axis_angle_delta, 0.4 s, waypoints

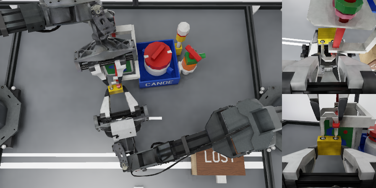R 65 64 103, 97 22 -5, 22 -98 -1, 40. L 76 66 166, -47 -12 -87, 21 -98 2, 27. Camera -158 -16 821, 29 1 -96, 0 -100 -1

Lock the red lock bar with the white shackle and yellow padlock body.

right position: 0.0 0.1 1.4; rotation: -0.99 0.15 0.00 0.5; gripper: 0.0
left position: 0.0 0.0 0.0; gripper: 0.0
